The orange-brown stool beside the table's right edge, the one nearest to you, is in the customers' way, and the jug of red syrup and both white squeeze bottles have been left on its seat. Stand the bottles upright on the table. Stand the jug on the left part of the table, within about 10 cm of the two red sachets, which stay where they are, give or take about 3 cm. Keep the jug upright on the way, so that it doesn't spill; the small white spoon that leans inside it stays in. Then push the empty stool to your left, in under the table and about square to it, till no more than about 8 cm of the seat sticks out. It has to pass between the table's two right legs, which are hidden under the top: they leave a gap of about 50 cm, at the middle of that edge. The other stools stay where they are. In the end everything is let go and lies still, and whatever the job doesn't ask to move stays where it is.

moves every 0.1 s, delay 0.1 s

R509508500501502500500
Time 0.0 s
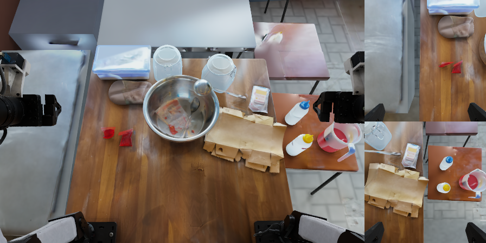C565 R596635326500588548600500500095 L416635323499588547600501501095

R519516500501503501500
R527523499502504501494
R530522500504504501494
R529520502507502501494
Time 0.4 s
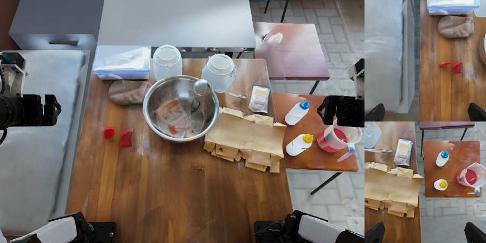C565 R604644325502589545600501493089 L416635323499588547600501501095

R528519504508501500500
R529519505508500500495
R528518506508500500500
R529518506508500500495
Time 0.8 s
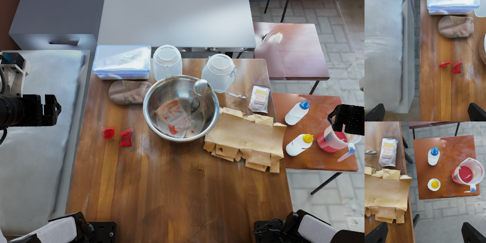C565 R614653324504588548599503486084 L416635323499588547600501501095

R529520507508499500500
R530522507508499500495
R530524507507499500500
R530525508507498500495
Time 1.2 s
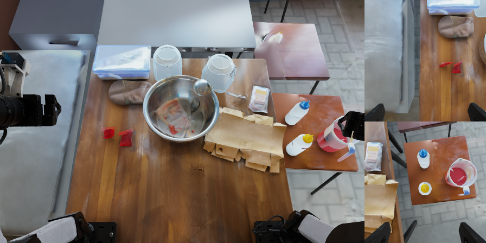C565 R626662324506585552598504482077 L416635323499588547600501501095

R531524508507498500500
R531523508507498499495
R531524507507497499500
R531524507507497499494
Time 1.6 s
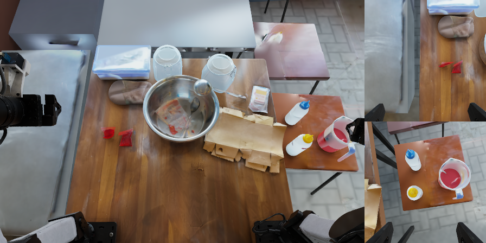C565 R635670324507584554598505480072 L416635323499588547600501501095

R531524506507497499500
R531524506507497499495
R530524506507496500500
R531525506507496500495
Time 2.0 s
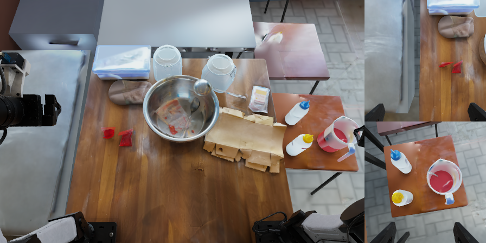C565 R646679325507582557598506479066 L416635323499588547600501501095

R531525505506496499500
R530524505506495499495
R531522506507495499500
R533521507507495498495
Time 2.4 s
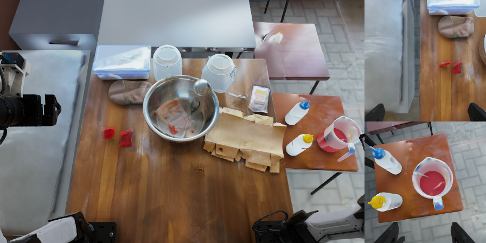C565 R656691324505581559598508480060 L416635323499588547600501501095

R535518508508495497500
R525507508507496497500
R521507509507496497500
R518506510507496498500
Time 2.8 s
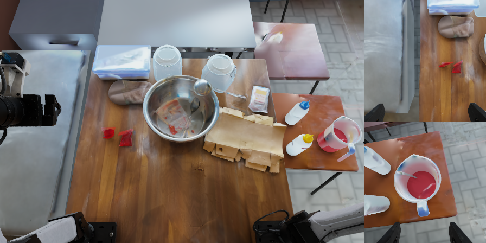C565 R664698324506579561598507482056 L416635323499588547600501501095

R519510511506496499500
R514508508505497500500
R509506509504497500500
R506503510504497499500
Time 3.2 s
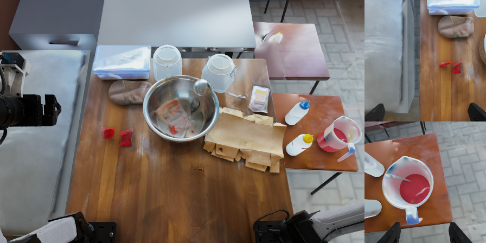C565 R669702326505578563598507483056 L416635323499588547600501501095

R506503511504497500500
R504504511504498500500
R503504511503498501500
R502504511503498501500
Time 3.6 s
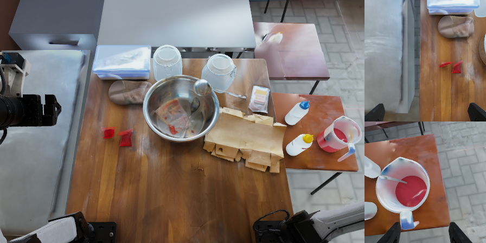C565 R671704327507577564599505484056 L416635323499588547600501501095

R502505511503498501500
R501505511503498501500
R500502510503498501500
R499499508503498502500
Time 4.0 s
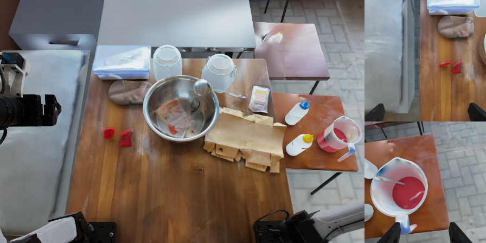C565 R672707328507577564599505484056 L416635323499588547600501501095

R499498507503499502500
R499498507502499502500
R498499506502499502500
R497500504
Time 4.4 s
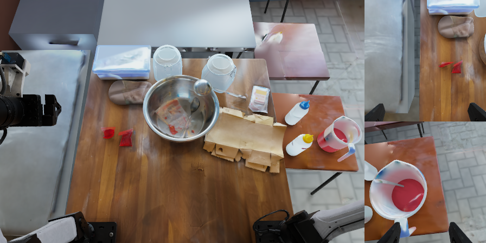C565 R672706330506576565599505485056 L416635323499588547600501501095

R497500501
hold
hold
hold
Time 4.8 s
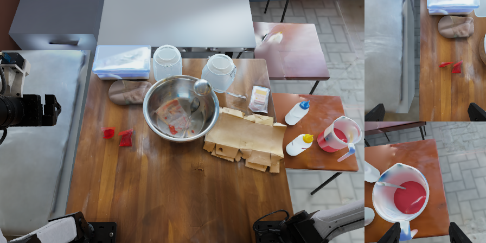C565 R672706331505575566599506485056 L416635323499588547600501501095

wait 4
R501510507
R501520515
R503529523
R505531528
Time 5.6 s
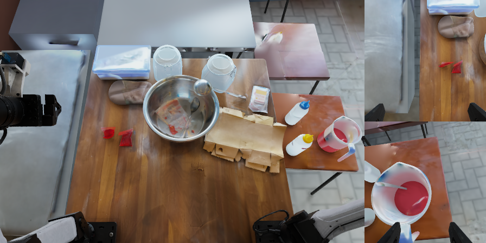C565 R670712333502576565599510486056 L416635323499588547600501501095

R510528530500501496500
R514525531501502495500
R516523529501502494500
R515522527501503494500
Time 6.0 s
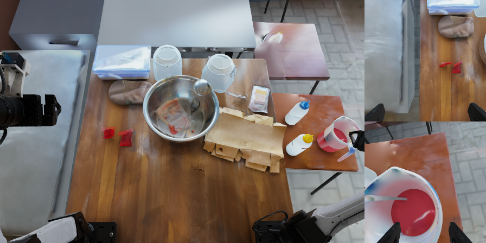C565 R670723343500576565599511488056 L416635323499588547600501501095

R513518521500503495500
R512514518500503495500
R512506512501502495500
R512501507501502495500
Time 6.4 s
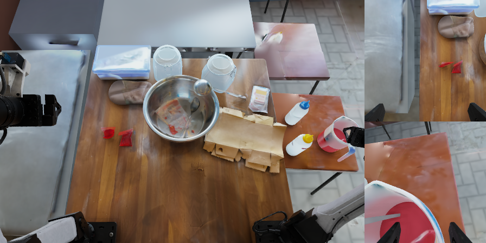C565 R671729348501576565599510487056 L416635323499588547600501501095

R510498503500502496500
R509498502500502496500
R509499501500502496460
R508500501500502496460
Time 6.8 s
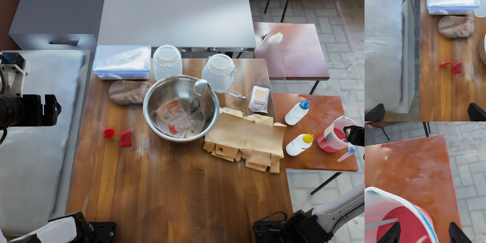C565 R672728349502575566599509486028 L416635323499588547600501501095

R507500500499501497463
R503501499499501498483
R504501499499501498485
R503501499499501498485
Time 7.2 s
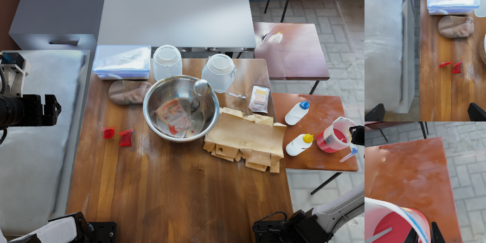C565 R672728349503575566599509486016 L416635323499588547600501501095

R503501499499500498485
R503493499
R503485499
R502471499
R502458500
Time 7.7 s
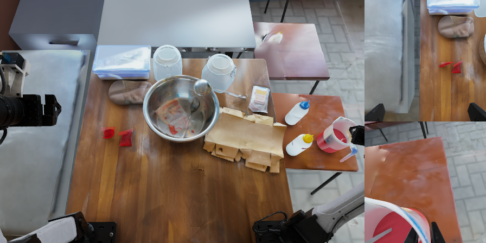C565 R672728349503576565599508486016 L416635323499588547600501501095

R502446500
R502433504503499498487
R504435509506499498488
R505439513509498497488
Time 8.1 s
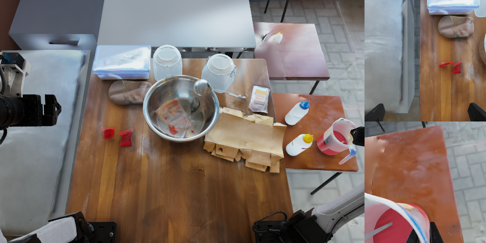C565 R671725346503581558598508484013 L416635323499588547600501501095

R506446515510498496488
R503453514510498497490
R502455513510498498490
R503455514510498497490
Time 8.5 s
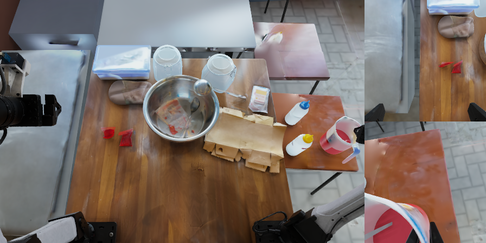C565 R672722346503581558598508483013 L416635323499588547600501501095

R503456514510498497490
R503462514510498498490
R502473511508498499490
R500487507505499501490
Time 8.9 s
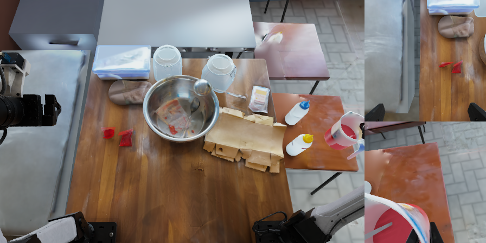C565 R673712349506577564599505485013 L416635323499588547600501501095

R497499503
R497505500
R499505499
R500505498
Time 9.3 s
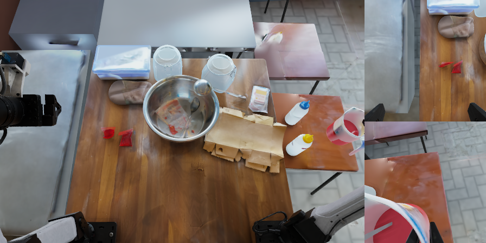C565 R673710350505575566599506486013 L416635323499588547600501501095

R499505498
R495493498499499500490
R492481498
R489467496
R488454496500498499490
R486447497501498498490
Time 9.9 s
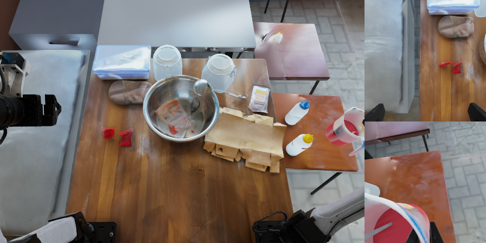C565 R671705348504576565599508486013 L416635323499588547600501501095

R484449498501497499490
R479453498500497500490
R477456497499496500490
R472459495499496500490
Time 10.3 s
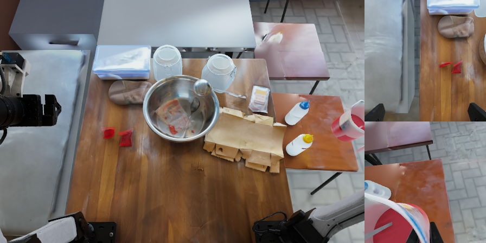C565 R667690347503575566599507487013 L416635323499588547600501501095

R469461495499496500490
R465465494500496499490
R461471492499496500490
R457482489498496501490
